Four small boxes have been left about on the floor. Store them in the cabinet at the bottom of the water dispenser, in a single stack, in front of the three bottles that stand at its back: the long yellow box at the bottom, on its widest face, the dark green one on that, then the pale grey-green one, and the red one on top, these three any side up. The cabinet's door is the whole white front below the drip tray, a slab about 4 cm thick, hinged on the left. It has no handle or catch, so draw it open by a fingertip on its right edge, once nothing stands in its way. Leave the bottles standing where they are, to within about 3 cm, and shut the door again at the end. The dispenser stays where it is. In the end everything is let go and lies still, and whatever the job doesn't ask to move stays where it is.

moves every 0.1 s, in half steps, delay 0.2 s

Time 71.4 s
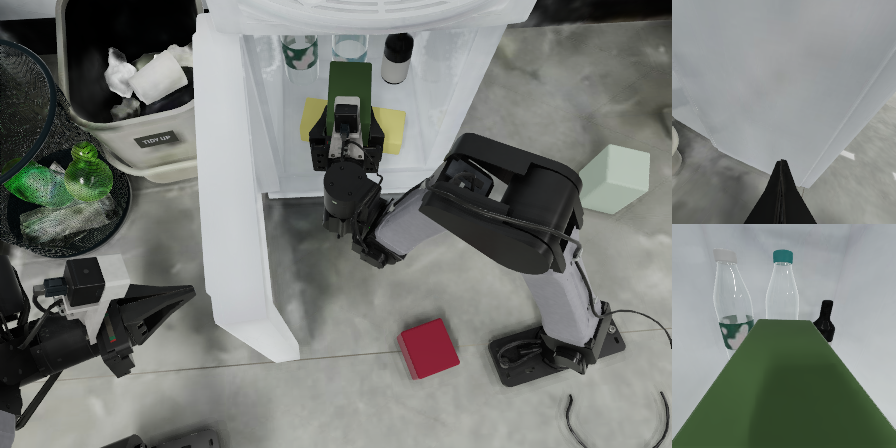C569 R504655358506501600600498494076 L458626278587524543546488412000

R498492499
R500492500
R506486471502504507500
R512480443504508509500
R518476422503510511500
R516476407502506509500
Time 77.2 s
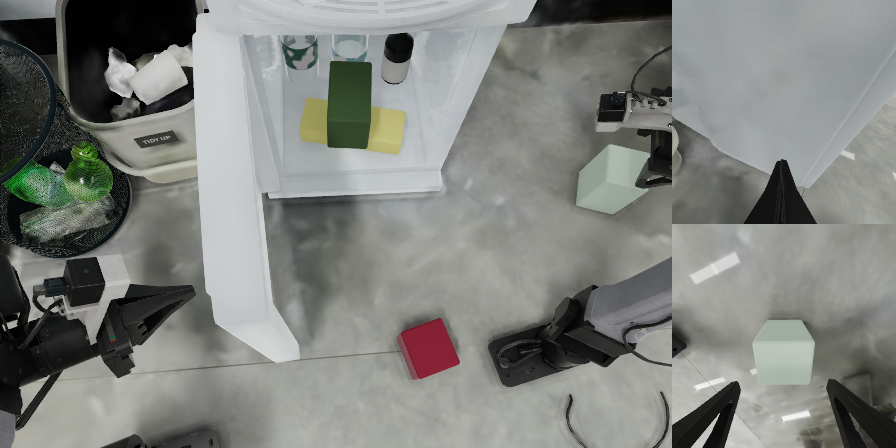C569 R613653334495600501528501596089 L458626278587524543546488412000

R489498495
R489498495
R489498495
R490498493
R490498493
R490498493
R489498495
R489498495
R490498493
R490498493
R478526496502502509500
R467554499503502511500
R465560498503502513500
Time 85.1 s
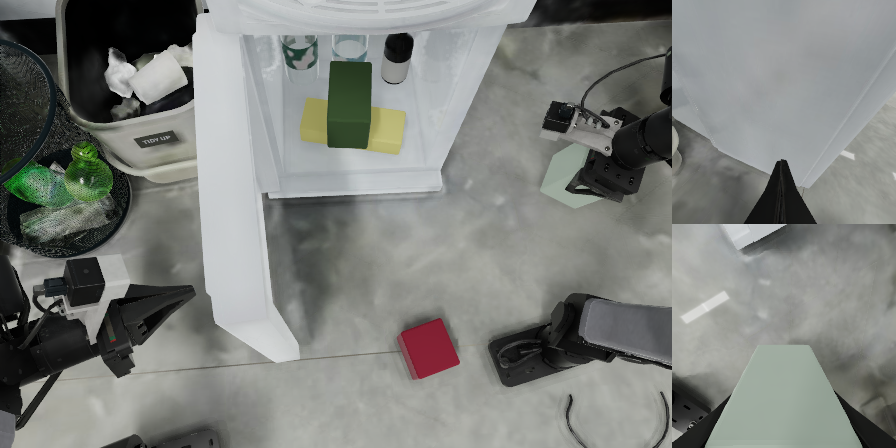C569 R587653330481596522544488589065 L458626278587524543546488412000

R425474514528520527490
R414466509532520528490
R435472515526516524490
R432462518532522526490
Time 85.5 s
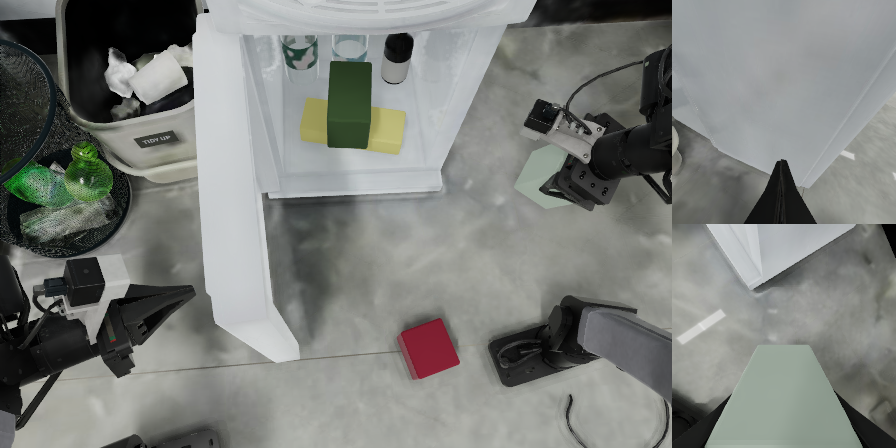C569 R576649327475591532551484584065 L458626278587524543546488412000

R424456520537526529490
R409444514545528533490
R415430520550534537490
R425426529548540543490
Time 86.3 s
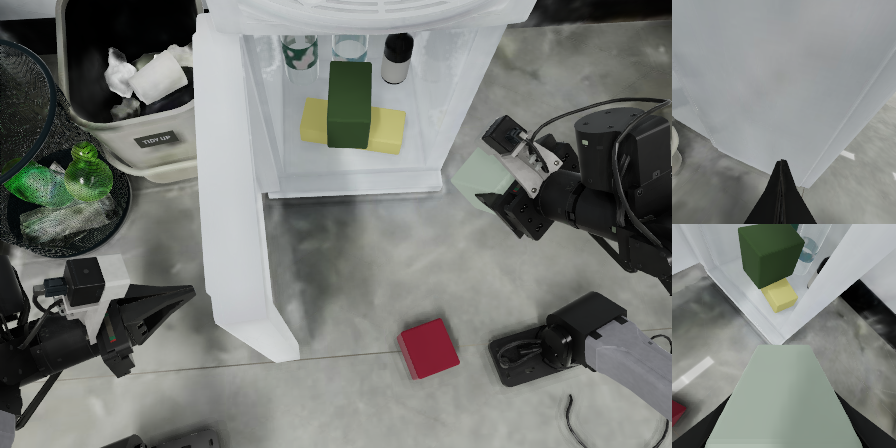C569 R550637319461570560566475571065 L458626278587524543546488412000

R420408540545536561490
R438414543541532555490
R437410547542534558490
R430408549543532560490
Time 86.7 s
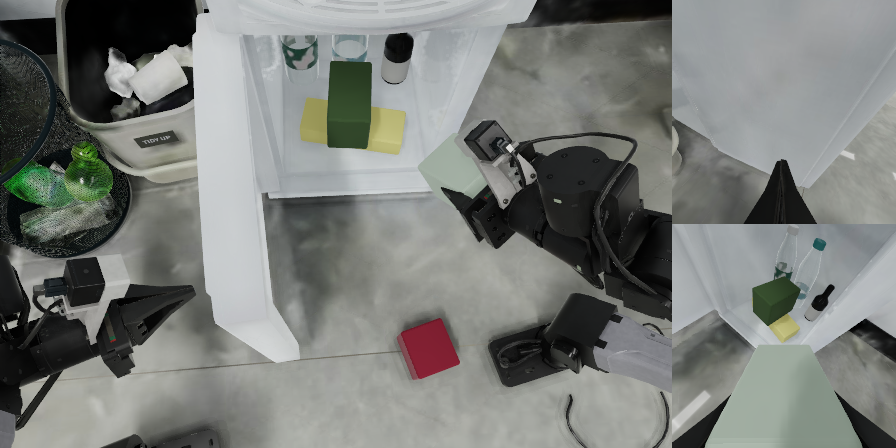C569 R539630318455553572574478563065 L458626278587524543546488412000

R424410549545532561490
R430406551546532565490
R442402556546534565490
R451402557545532563490
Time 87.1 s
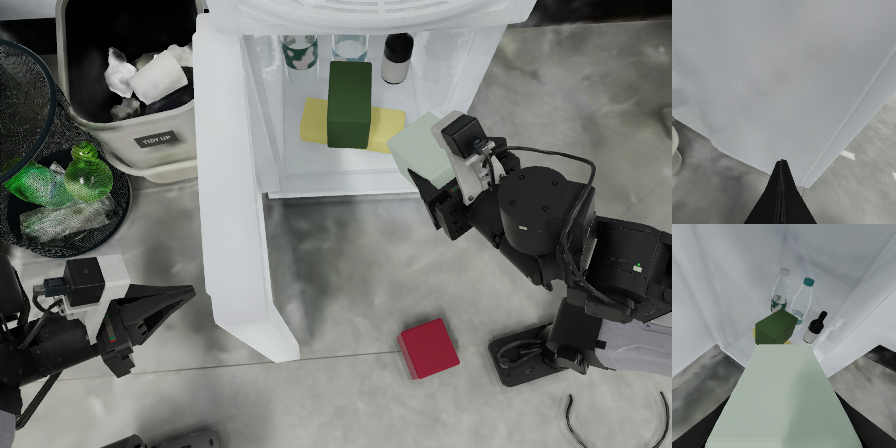C569 R528625321455535582582480553065 L458626278587524543546488412000

R461404556543530560490
R471412552541528555490
R477420554537526552490
R482426557535526552490
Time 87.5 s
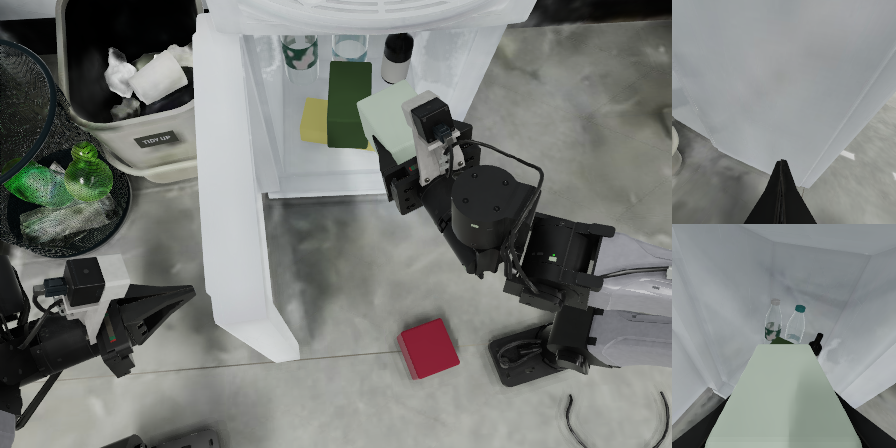C569 R518621329462516591590487540065 L458626278587524543546488412000

R483430568534526549490
R482428578534526549490
R480426586534524549490
R480430584533522547490
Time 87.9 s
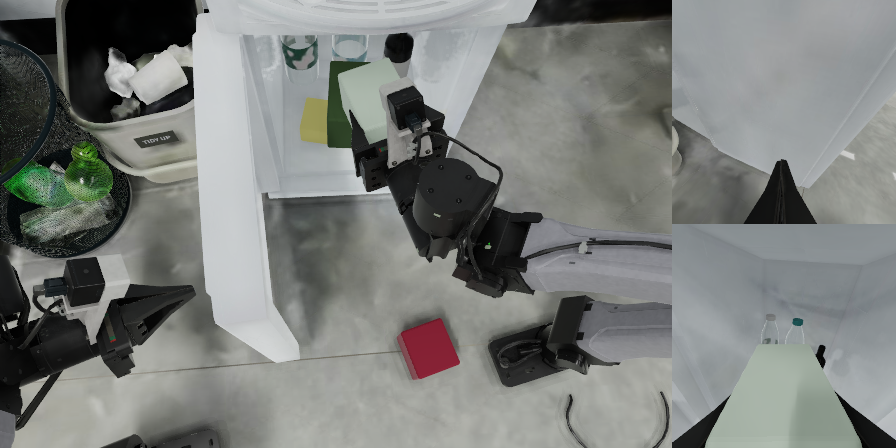C569 R511621338470505595595492531065 L458626278587524543546488412000

R490436566528516541490
R493456560525514536490
R492474556524510532490
R496480545521508527490
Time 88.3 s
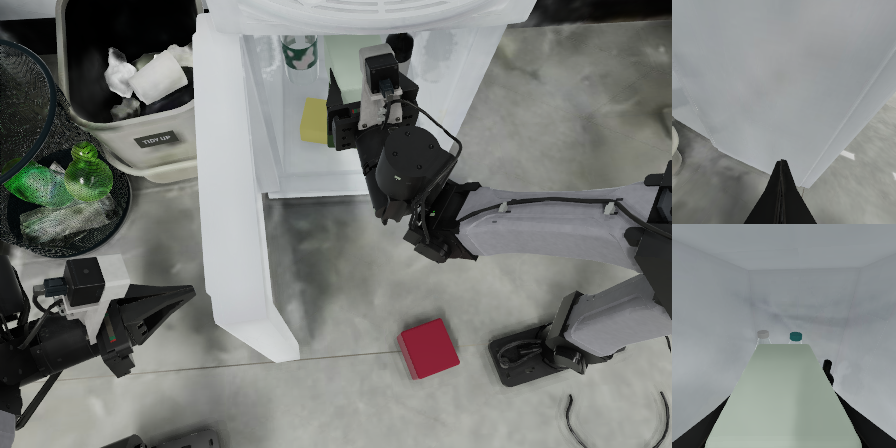C569 R506620351479495598598500521065 L458626278587524543546488412000

R504498522517504519490
R509496505514502516490
R508500500513500514490
R511512499510500509490
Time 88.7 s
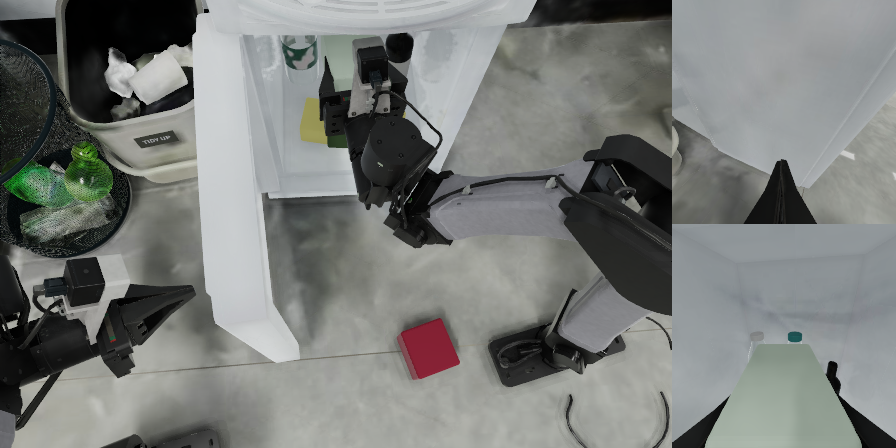C569 R504624357483492598598503517065 L458626278587524543546488412000

R511518497509500507490
R513516497509500507490
R509510498507500504490
R505506497507498504490
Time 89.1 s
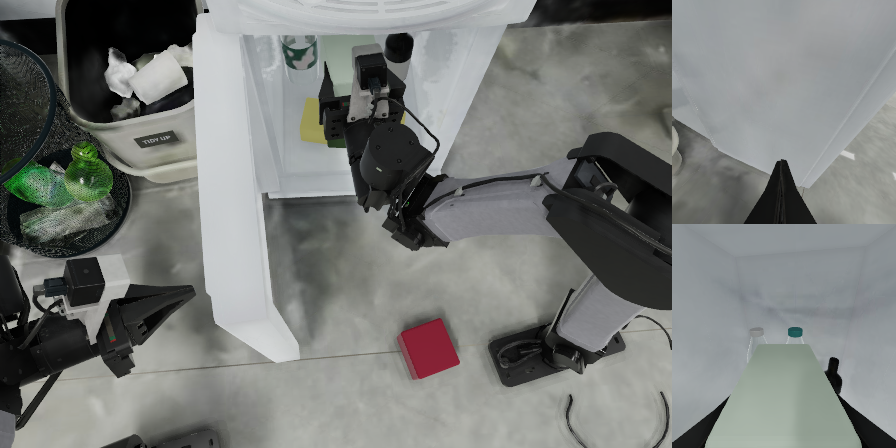C569 R504628357483493598599503517065 L458626278587524543546488412000

R502506499506498502490
R501510498503498497490
R498514499502498494490
R498514499
R500510500
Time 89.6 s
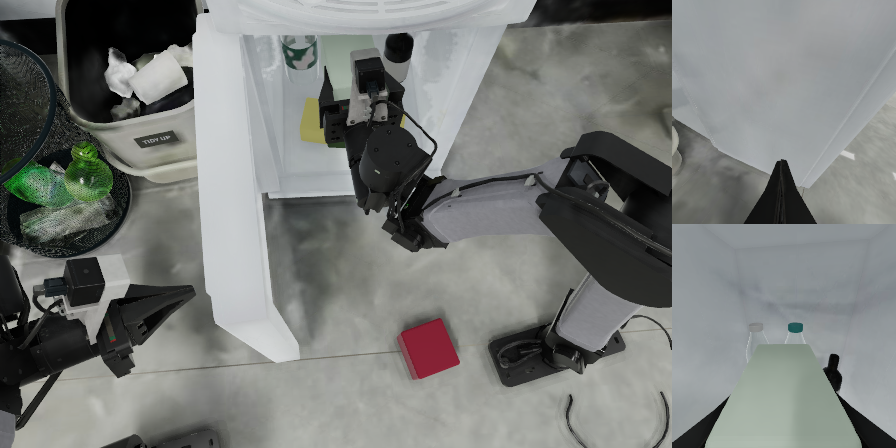C569 R504630357483494598599501517065 L458626278587524543546488412000

R500504500
R500502500506498502490
R501502498506498502490
R500502500505498504490
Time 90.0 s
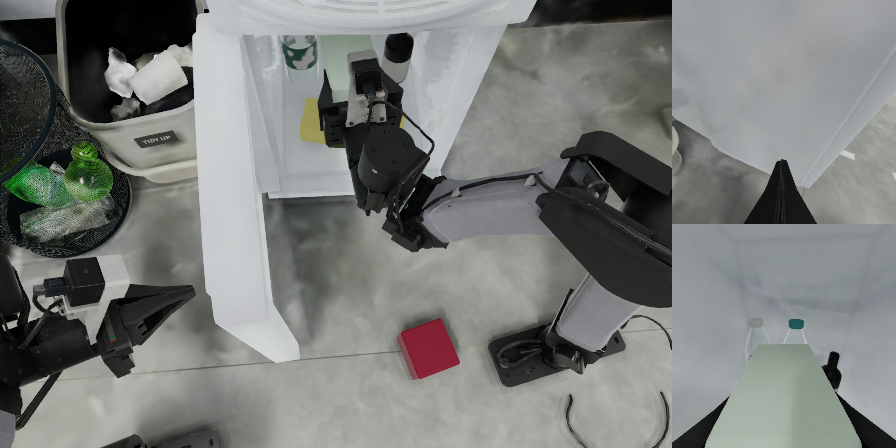C569 R504631358483495598599499517065 L458626278587524543546488412000

R500502500505498504529
R502502501505498504529
R500502500505498504524
R501500498505498504500
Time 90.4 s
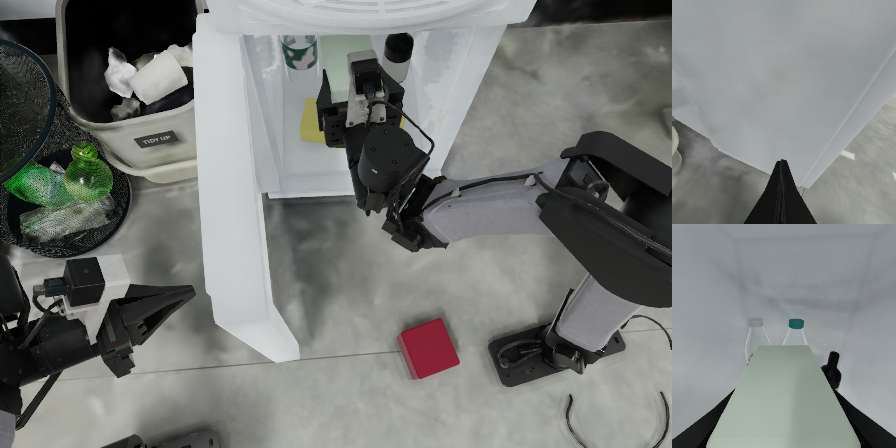C569 R504631358483496598599499517080 L458626278587524543546488412000

R501500498505498504500
R500500500505498504500
R514498473507502504500
R528494446509504505500
R540490426511508505500
R541480414510508507500
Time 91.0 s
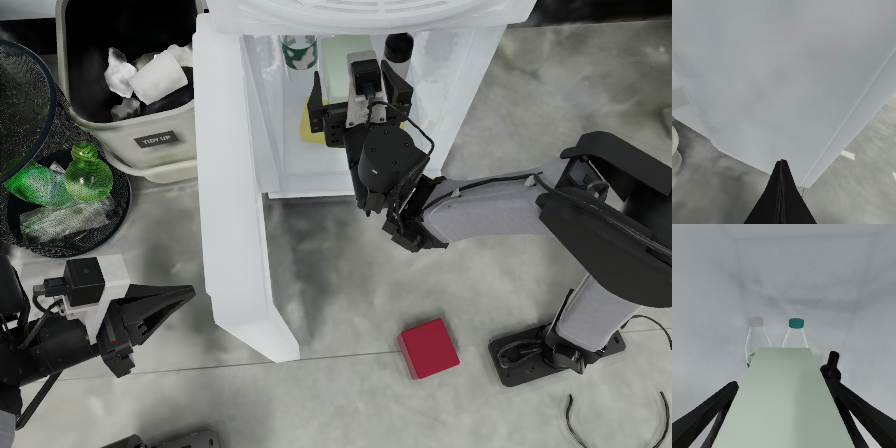C569 R504632356483496598598498517092 L458626278587524543546488412000

R539470413507508510500
R539476430505508512500
R536498433496504505500
R535524435486504498500
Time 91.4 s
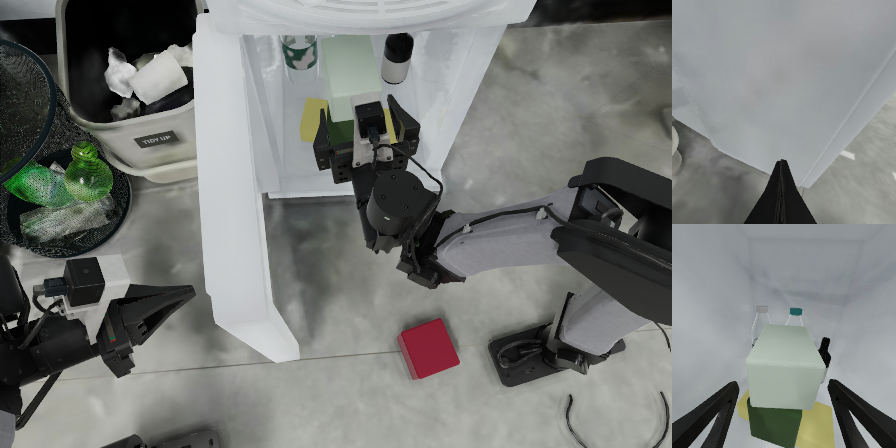C569 R507634343482497598598494518092 L458626278587524543546488412000

R531528450487502496500
R528532460482502497500
R531538465480502496500
R530540461478502496500
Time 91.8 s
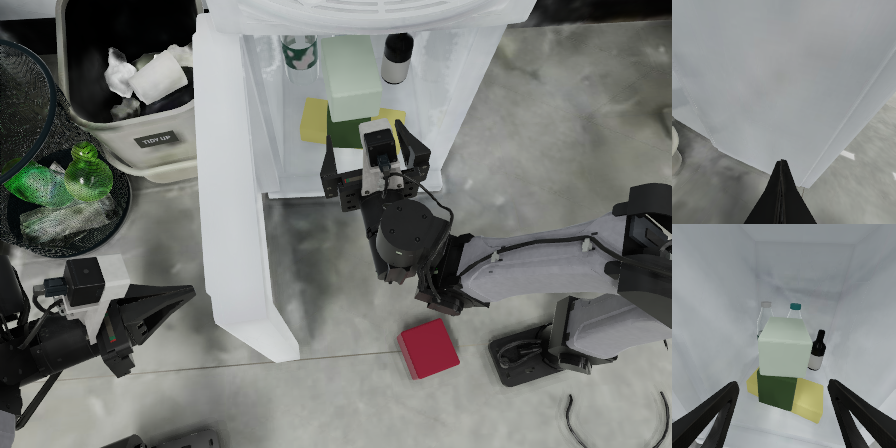C569 R509634334480502598598494520092 L458626278587524543546488412000

R530540459476502495500
R530540461476502497500
R530536461474502497500
R527532458471500500500
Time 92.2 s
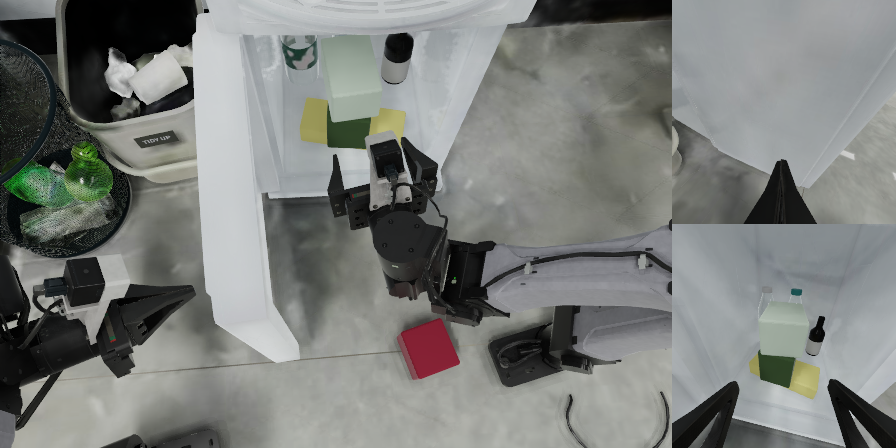C569 R511637328479513597597493523092 L458626278587524543546488412000

R523530455468500501500
R526538445463498500500
R531548436455498496500
R539552428450498492500
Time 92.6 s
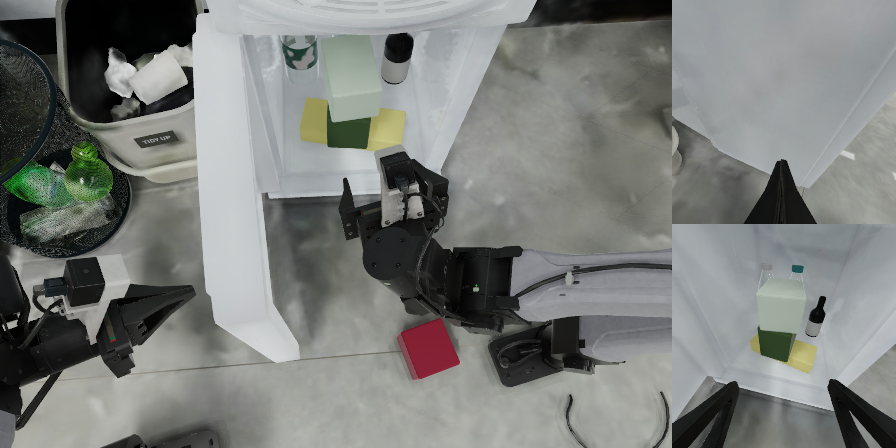C569 R514641321477528593597494525092 L458626278587524543546488412000

R547552422449500490500
R541544443461504491500
R546542440462506487500
R548538434460506487500
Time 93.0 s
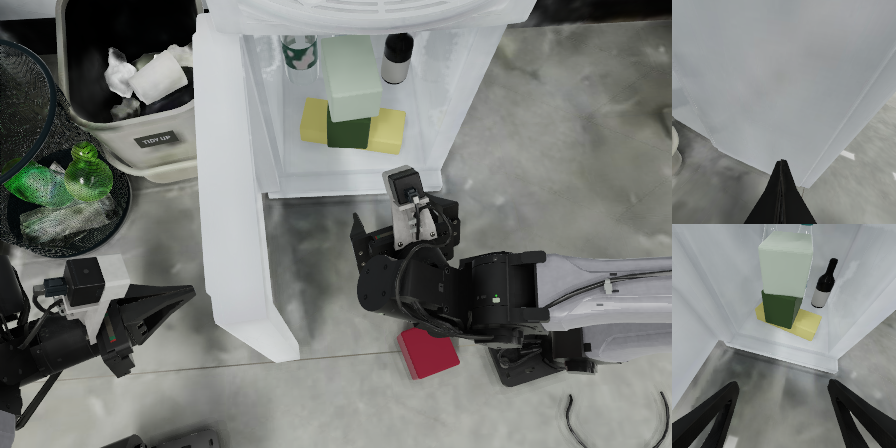C569 R518646310475549584595496530092 L458626278587524543546488412000

R537528442468504489500
R538526438466506488500
R540526430462506487500
R533522436467506491500
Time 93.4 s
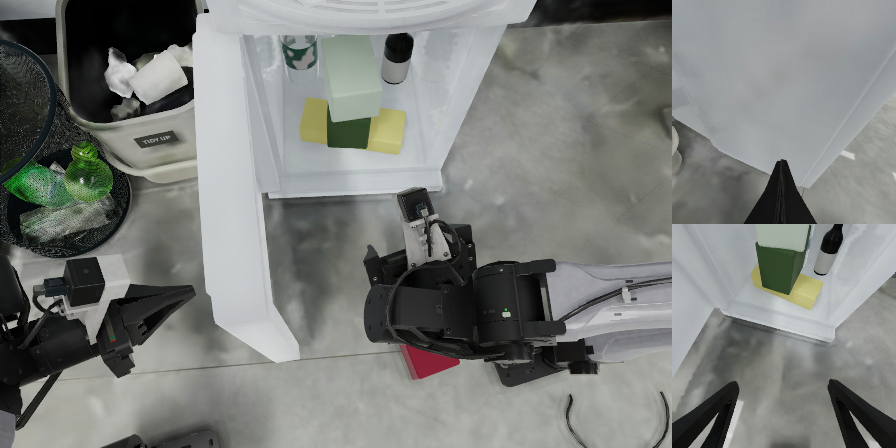C569 R523650301479565573595495531092 L458626278587524543546488412000

R534524433466508488500
R538528425463508485500
R532524432466506486500
R533526428465508484500
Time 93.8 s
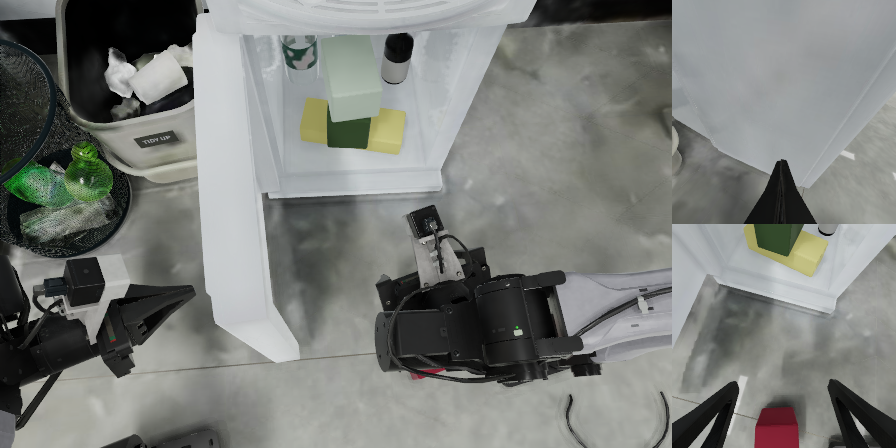C569 R527651292482576562595496532092 L458626278587524543546488412000

R534528422464508481500
R529526427467508484500
R527528420465506484500
R523528419465506486500
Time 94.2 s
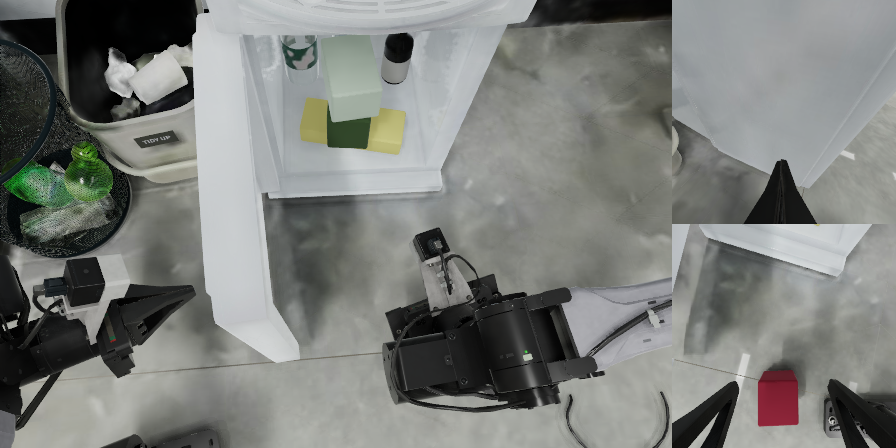C569 R531654279488588545595496532092 L458626278587524543546488412000

R517526424468504487500
R514538444476504491500
R510546463484504491500
R508552477490502493500
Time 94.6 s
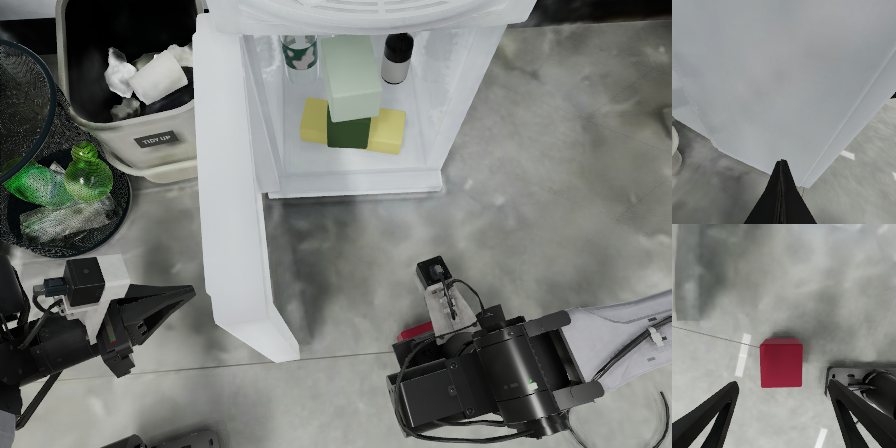C569 R533656267492595530594497533092 L458626278587524543546488412000

R505558483493500496500
R498552485494500498500
R493542488
R485518494496502505500
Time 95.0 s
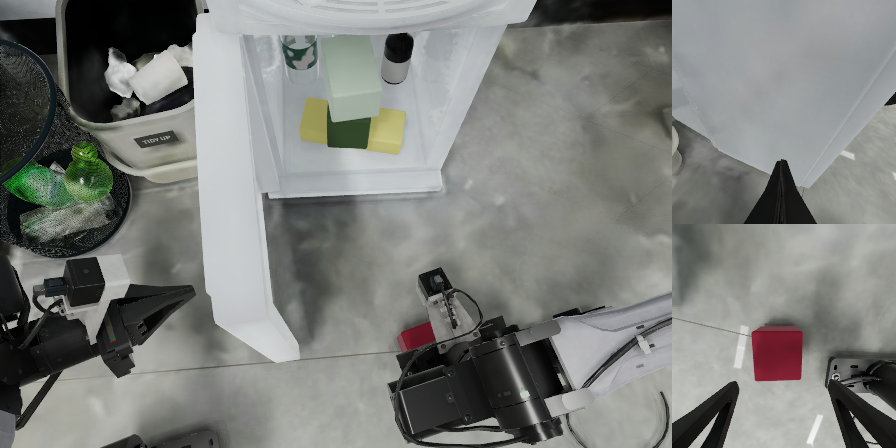C569 R536661264496597525594495533092 L458626278587524543546488412000

R482500499499502510500
R484500499499502510500
R485500500500502508500
R485502500500502508500
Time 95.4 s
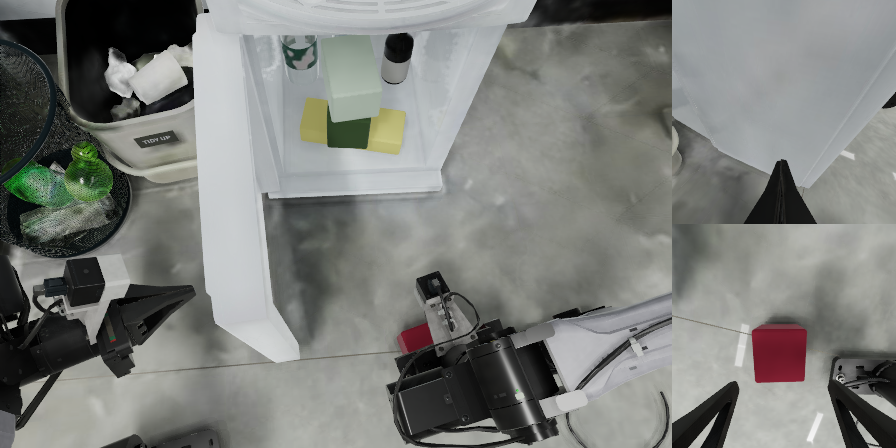C569 R535662263496597524594496533092 L458626278587524543546488412000

R485502500500502508500
R485502500500502508500
R485502500500502508500
R485502500500502508500
R485504500500502508500
R487504501500502506500
R487504501500502506500
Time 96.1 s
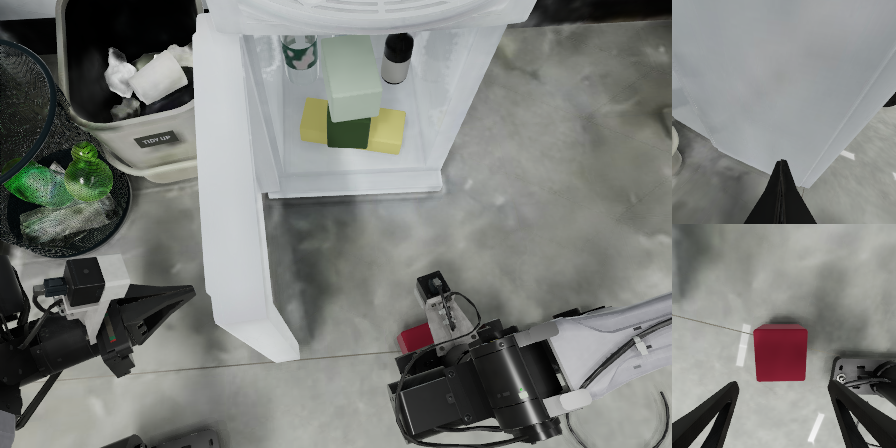C569 R535662263495597523594497533092 L458626278587524543546488412000

R489504501
R489504501
R489504501
R489504501
R489504501
R491504502
R496504501
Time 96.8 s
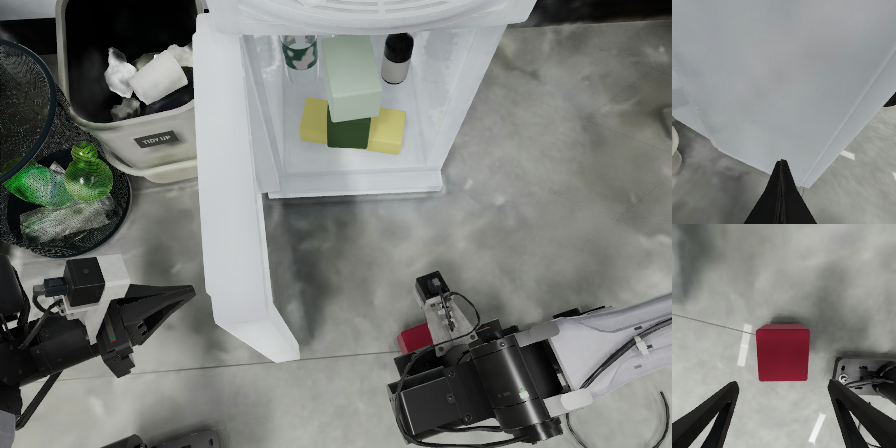C569 R534662263493597523594499533092 L458626278587524543546488412000

R499504502
R501504502
R503504505
R505504505
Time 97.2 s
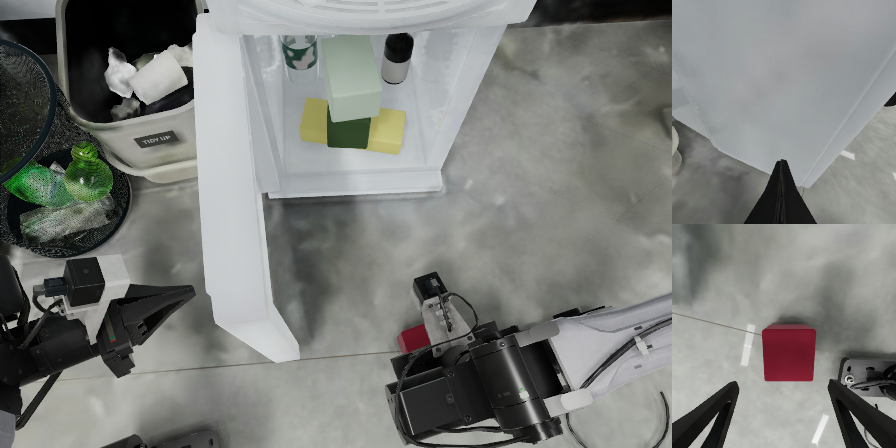C569 R533662263491597522595501533092 L458626278587524543546488412000

R505504505
R505504504
R505504504
R505504505
R505504505
R505504505
R506532514505500497500
R506560524507498496500
R506572529508498494500
R499570527507496496500
R492570523504494499500
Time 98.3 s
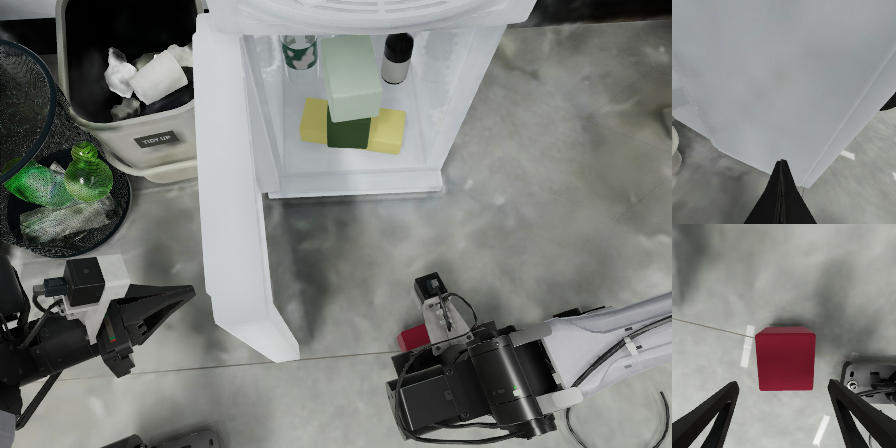C569 R534667264492597523595500531092 L458626278587524543546488412000

R494550515504492499500
R495530509504492499500
R493514504502492499460
R500512506504494495460
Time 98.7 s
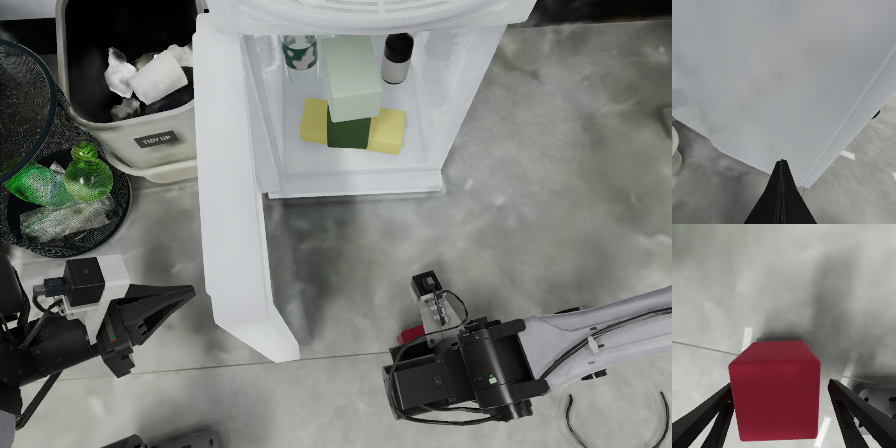C569 R534675267493597524595500530092 L458626278587524543546488412000

R506512508504494493460
R507512506504494493460
R509512507504494493460
R508512508504494493460
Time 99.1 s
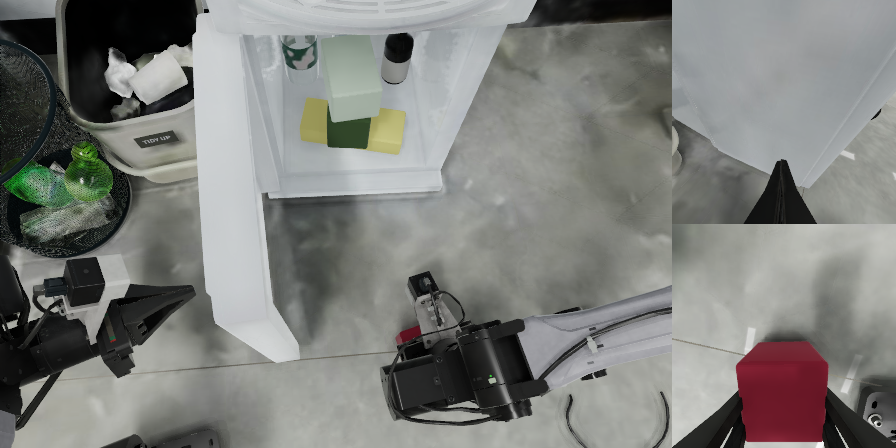C569 R533675267490597524595502531060 L458626278587524543546488412000

R508486508504494493490
R510462507505494491490
R510442507504494493490
R510426507504496495490
R515450504502496492490
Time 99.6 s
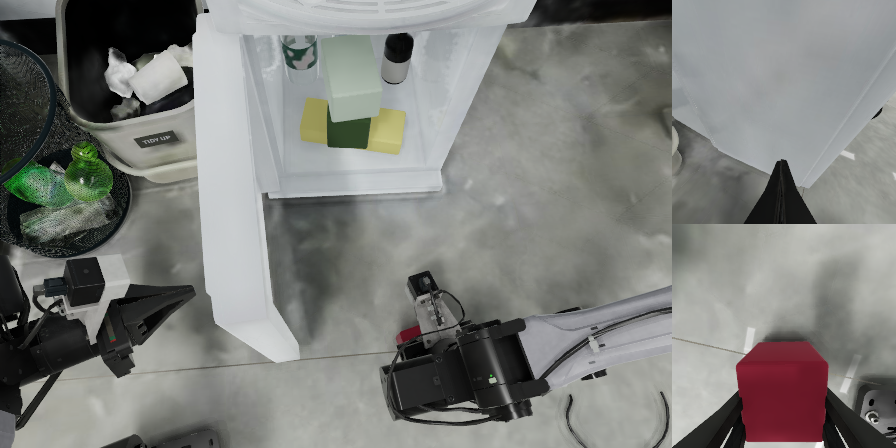C569 R532673267490597524595502531060 L458626278587524543546488412000

R518478501503496488490
R519500499501496488490
R517502499501496488490
R515502500501496490490
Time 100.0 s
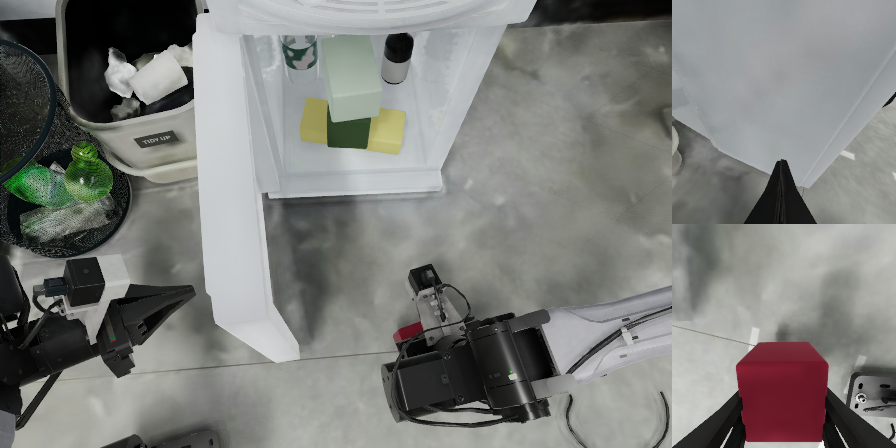C569 R531666266488597523595505531060 L458626278587524543546488412000

R515502500501496490490
R515502500501496490490
R515502500501496490490
R515502500501496490490
R513502499501498490490
R509502498500498492490
R504500499
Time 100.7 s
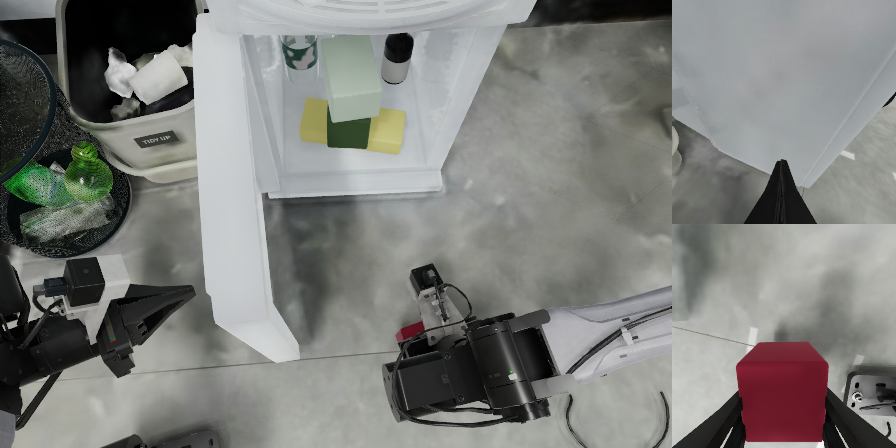C569 R532666267489597524595503531060 L458626278587524543546488412000

hold
hold
hold
R499498498
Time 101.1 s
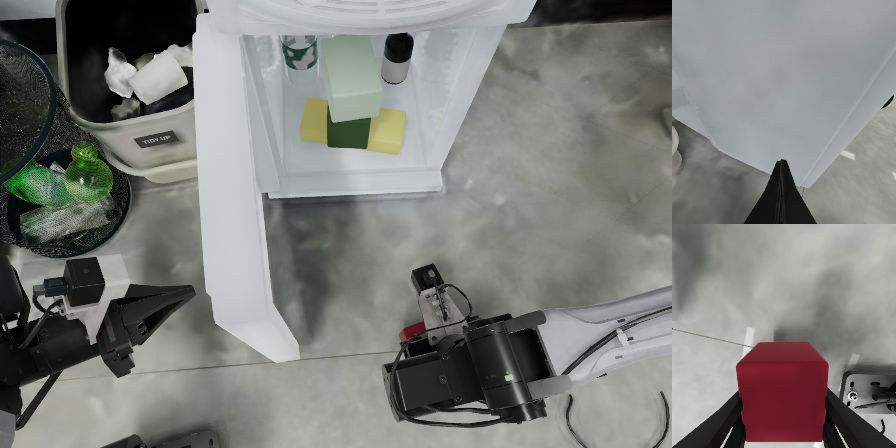C569 R533666267492597524595500531060 L458626278587524543546488412000

hold
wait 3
R489486524513496506490
R476472549527492514490
R476470549529492514490
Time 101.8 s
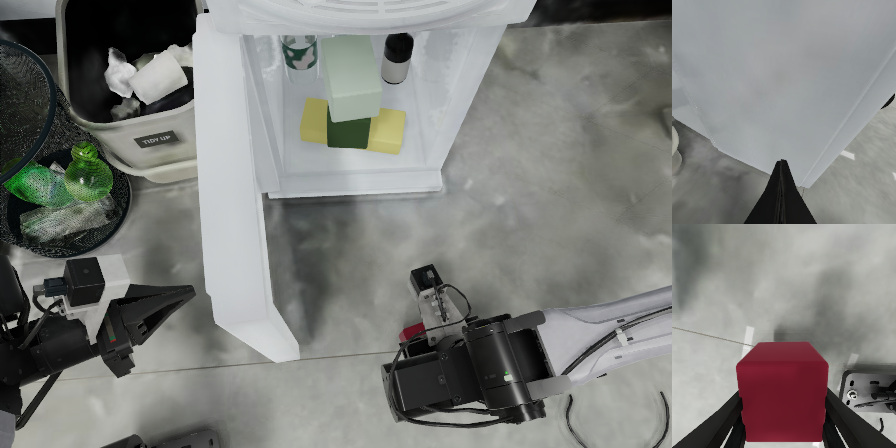C569 R533666267492597524595500532060 L458626278587524543546488412000

R467460564536492521490
R458450573540492526490
R461454566537496525490
R451446571541496530490
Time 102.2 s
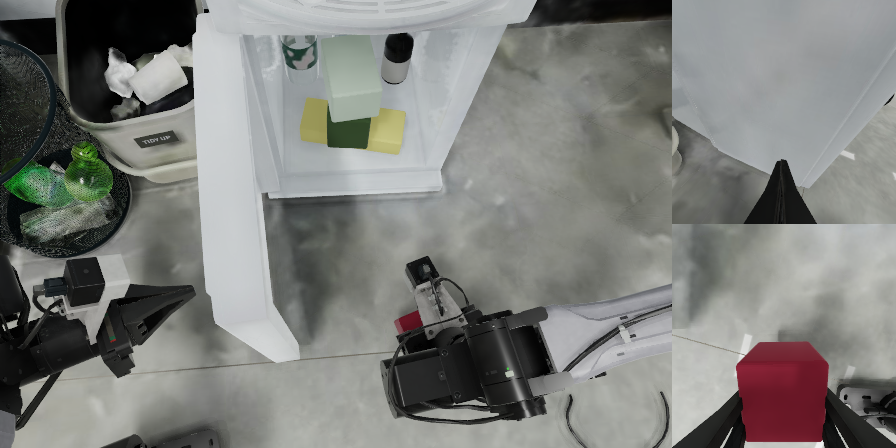C569 R531664271489594532593498536060 L458626278587524543546488412000

R443438577546496536490
R439426591553496540490
R440420595557496541490
R444416594559498540490
